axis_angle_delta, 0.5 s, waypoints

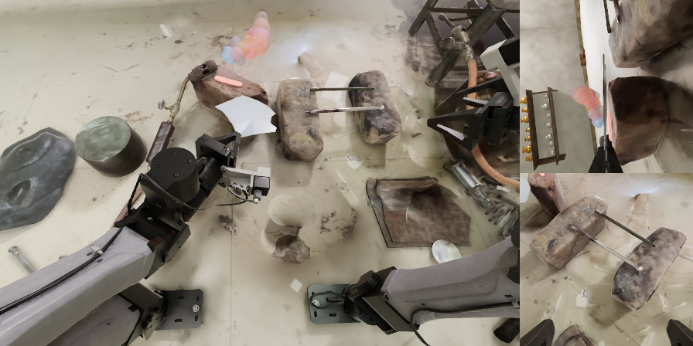R 329 -368 222, 60 51 -62, 64 -77 -1, 91. L 317 35 155, 85 -48 -23, -18 15 -97, 1. Camera 54 1 555, 41 -3 -91, -3 -100 2

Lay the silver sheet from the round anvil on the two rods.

right position: 0.0 0.0 0.0; rotation: 0.33 -0.93 -0.14 0.1; gripper: 9.2
left position: 5.1 -18.6 -0.1; rotation: -0.15 -0.43 0.89 15.3; gripper: 0.0
